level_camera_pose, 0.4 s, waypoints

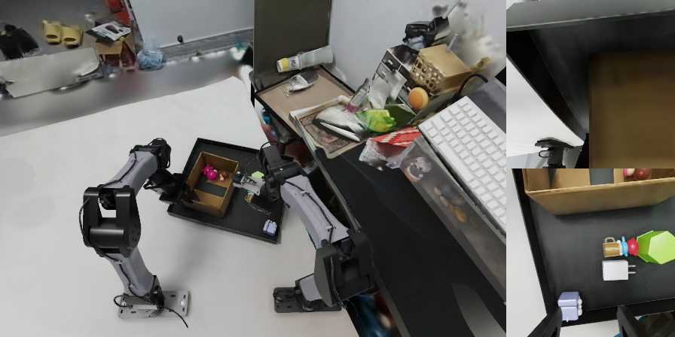R 33 814 365, -27 95 16, 40 -4 92, 53. L -200 870 388, 47 87 -14, 34 -3 94, 3. Camera 945, 1 86 51, 100 -2 0
R508703341473595516540496592053 L450718347547587486534497594003

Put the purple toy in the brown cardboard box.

R517711330469594512535500594052 L450718347547587486534497594000
